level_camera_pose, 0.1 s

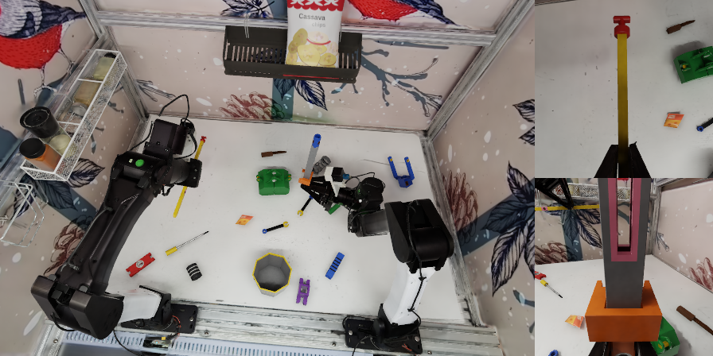R 126 778 463, -94 -1 34, 34 0 94, 16. L -194 667 433, 9 84 54, 98 2 -19, 7. Camera 935, 1 85 53, 100 -1 0
R532695366406499534534500594016 L451667358509584554598502481007

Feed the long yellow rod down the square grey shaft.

R532695366406499534534500594000 L457652364513568572597508476000
